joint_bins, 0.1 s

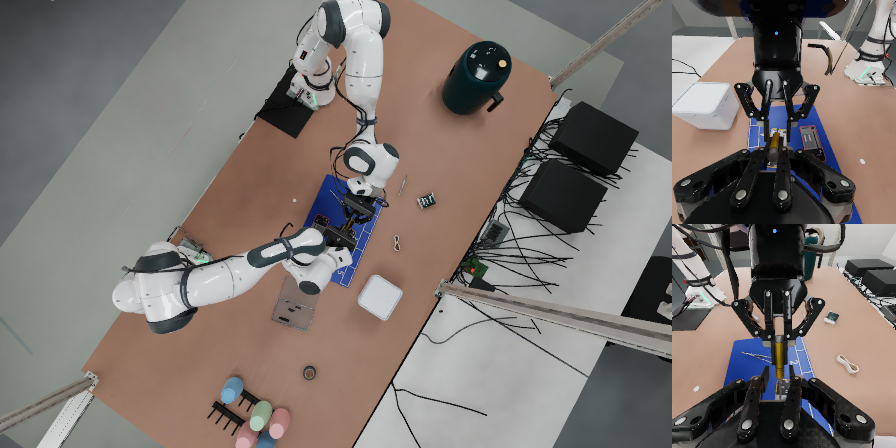R joints 12 22 31 -114 56 151 -99, 476 -4 194, -2 70 -71, 100 2 0, 36. L joints 3 24 -49 -119 -51 158 95, 477 21 208, 1 -71 -71, -100 -2 1, 15. Camera 513 -136 1423, -7 10 -99, 84 54 0

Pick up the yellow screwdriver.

127 126 128 127 128 126 128 102 127 129 129 129 129 128 127 0
